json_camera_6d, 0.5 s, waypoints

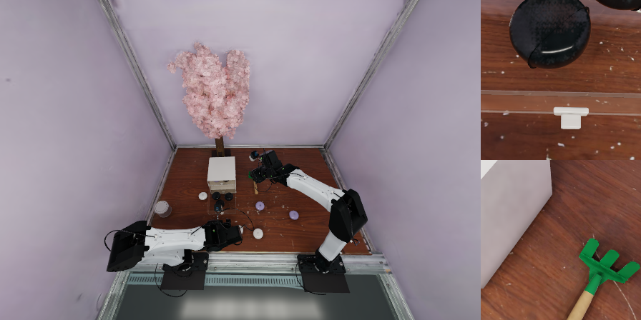R 83 66 858, -39 6 92, 81 -45 37, 54. L -98 303 796, -4 -8 100, 100 -5 4, 56. Camera 876, -1 -64 -77
{"right": {"position": [0.083, 0.066, 0.858], "rotation": [-0.435, -0.892, -0.122, 0.814, -0.447, 0.371], "gripper": 0.054}, "left": {"position": [-0.098, 0.303, 0.796], "rotation": [-0.051, -0.995, -0.085, 0.998, -0.054, 0.035], "gripper": 0.056}}

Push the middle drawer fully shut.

{"right": {"position": [0.083, 0.066, 0.858], "rotation": [-0.435, -0.892, -0.122, 0.814, -0.447, 0.371], "gripper": 0.053}, "left": {"position": [-0.091, 0.238, 0.828], "rotation": [-0.059, -0.948, -0.313, 0.998, -0.064, 0.003], "gripper": 0.056}}
